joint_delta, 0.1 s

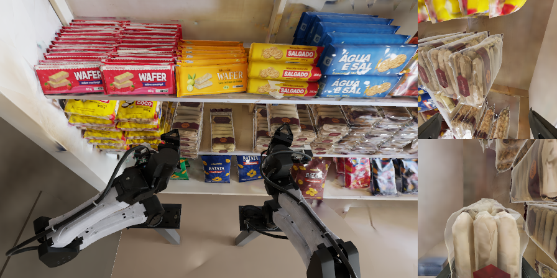R joints 14 37 12 25 38 89, 282 -264 239, 92 -40 1, 0 -2 -100, 51. L joints -56 28 35 -35 -45 -110, 206 137 245, 93 -12 -33, 33 -5 94, 91. Camera -173 23 852, 55 0 -84, 2 -100 2

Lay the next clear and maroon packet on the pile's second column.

R386477492486342504493 L500500500500500500499
